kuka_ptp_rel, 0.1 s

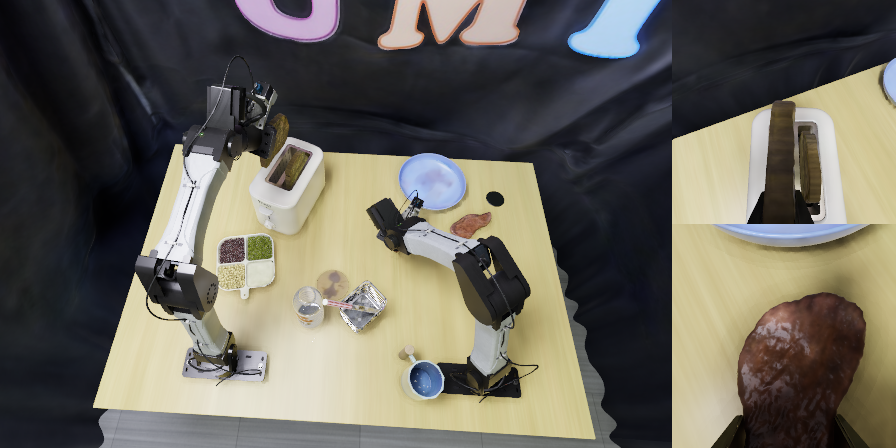R joints 36 114 70 -27 27 60, 382 -127 29, 50 -20 -84, -46 -89 -6, 51. L joints -6 103 112 -53 11 10, 476 224 321, 68 -27 -68, -37 -93 0, 14. Camera -100 44 1002, 46 1 -89, 6 -100 1

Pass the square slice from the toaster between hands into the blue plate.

R: PTP_REL {A1 -0.04, A2 0.08, A3 -0.03, A4 0.08, A5 -0.01, A6 -0.04}
R: GRIP(44.7)
L: PTP_REL {A1 0.02, A2 -0.26, A3 -0.41, A4 0.44, A5 -0.02, A6 -0.01}
L: GRIP(12.6)
